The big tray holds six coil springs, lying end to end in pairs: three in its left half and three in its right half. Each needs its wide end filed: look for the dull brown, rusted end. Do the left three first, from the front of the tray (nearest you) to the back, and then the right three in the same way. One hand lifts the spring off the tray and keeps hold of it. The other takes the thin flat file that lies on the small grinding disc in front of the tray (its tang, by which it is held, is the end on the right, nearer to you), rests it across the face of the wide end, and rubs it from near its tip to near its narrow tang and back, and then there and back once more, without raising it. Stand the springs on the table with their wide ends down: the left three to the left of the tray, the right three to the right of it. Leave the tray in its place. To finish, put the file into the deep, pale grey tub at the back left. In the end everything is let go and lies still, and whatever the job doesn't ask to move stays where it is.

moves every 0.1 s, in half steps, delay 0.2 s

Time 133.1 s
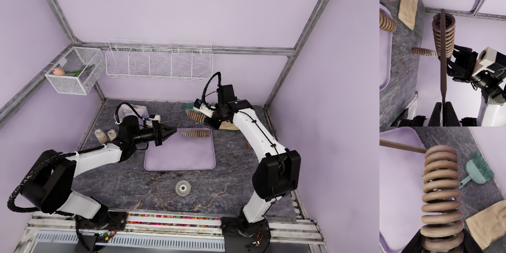C551 R520653382462582544547476585045 L487647364594511532507401514005

L502498498
L502498498
L502498498
L502498498
L492498504500498500496
L483498509502494500496
L469498518502490500496
L456498527500484500496
R510506499500500492490 L450500529500480500496
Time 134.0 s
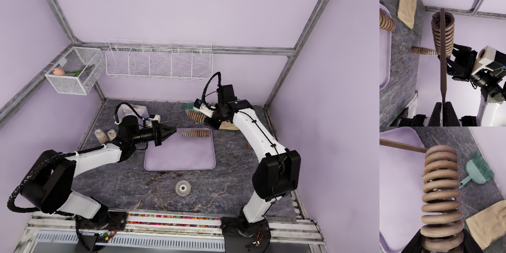C551 R520653381462582544547476585045 L487647364595510531506401513005

R522514501499500482490 L448504531500476502496
R554532497497498458490 L426506539500466502496
R584548493494498436490 L405506546498458502496
R617568485486494409490 L387506553500450502496
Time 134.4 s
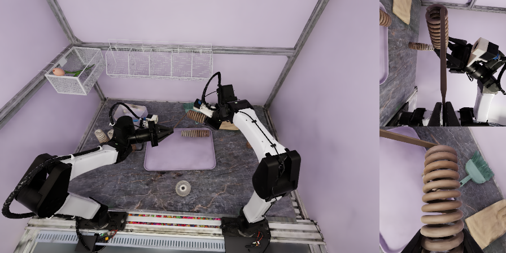C551 R521654382464582544546474585045 L483645361596507527504401511005

R643582477479492391490 L383506553500448502496
R658588470470488380490 L403510550498454502496
R666588464462486372490 L421514547494458502496
R666576458454482371490 L445516546492466502496
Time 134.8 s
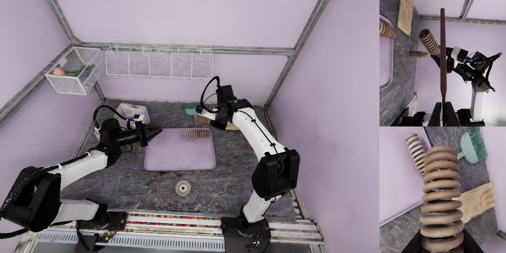C551 R534658382492589545532459585045 L470643362592505538502400507005

R667568453446480369490 L459518545492468502496
R661558452438478370490 L465520544490470503496
R657548450432478370490 L467520544490470503496
R639544451434480382490 L467520544490468503496
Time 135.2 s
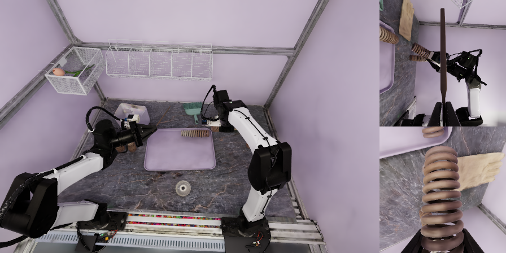C551 R552666381533587537504459591045 L466642362591504541501400506005

R625538452437482392490 L465520544490468503496
R602540458448488413490 L469520542490470503496
R582544465458492431490 L472518538492474502496
R564546468466496444490 L480514531494478502496
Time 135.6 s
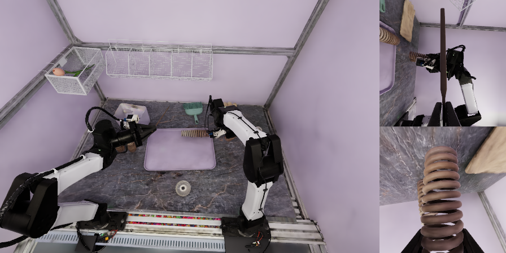C551 R565673379563573527482480596045 L465643363590504543501400507005

R556546466471500454490 L485512523496484502496
R552538465471502458490 L491510519496488502496
R552532463471502460490 L495506512498492502496
R552522461471502460490 L497504508
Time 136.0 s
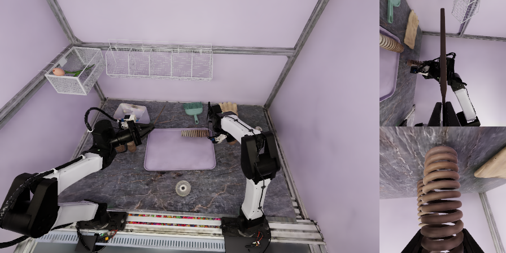C551 R567680380569567527477486596045 L462644366587506550501400509005

R551518457471502460490
R551516455470502462490
R551516453468502462490
R549516451468502462490
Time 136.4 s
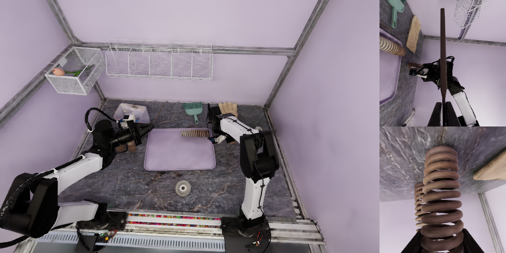C551 R567682381570566528476484596045 L461645368585507553501401511005

R549516451466502464490
R549516449466504464490
R545516451468502466490
R539514455470502472490
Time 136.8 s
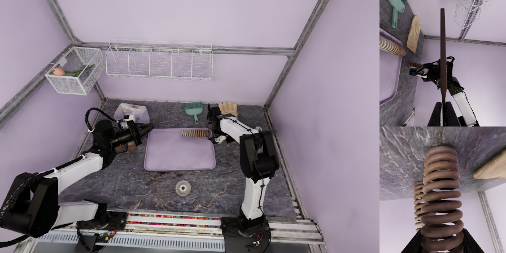C551 R568682381572564528476485596045 L461645368585507553502401511005

R529514458473502480490
R518512467475502488490
R508512473482500495490
R504512476484500499490
